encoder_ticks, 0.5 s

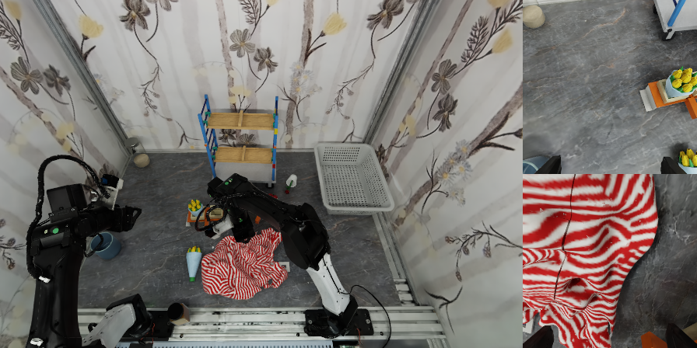R joints 48 125 112 -81 1 -63, 269 -1 95, -4 -7 -100, 93 36 -7, 75. L joints 21 55 63 -56 22 21, 262 337 251, 69 -14 -71, -18 -98 1, 70. Camera -123 -67 891, 63 0 -77, -1 -100 0
2595,3465,3317,1124,2058,1328,75,2282,2678,2763,1405,2300,2283,70

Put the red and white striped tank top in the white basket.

2594,3447,3327,1147,2051,1310,76,2282,2678,2763,1405,2300,2283,70
